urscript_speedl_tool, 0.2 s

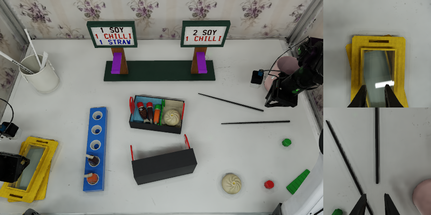R 360 644 387, -24 97 8, 33 0 94, 24. L -417 649 183, 6 90 42, 99 0 -15, 26. Camera 717, 0 87 49, 100 0 0

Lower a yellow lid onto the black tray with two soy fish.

speedl(in_tool([0.000, 0.000, 0.000, 0.00, 0.00, 0.00]), a=5) # right
rq_move(181) # right
speedl(in_tool([0.000, 0.000, 0.000, 0.00, 0.01, 0.01]), a=5) # left
rq_move(179) # left
